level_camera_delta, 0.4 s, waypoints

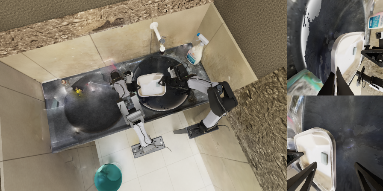R 153 997 370, -55 82 17, 84 55 5, 91. L -33 990 341, 65 71 27, 72 -69 7, 3. Camera 1025, 0 96 27, 100 0 0

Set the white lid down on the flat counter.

R495495496500498503501 L500500500500500500497
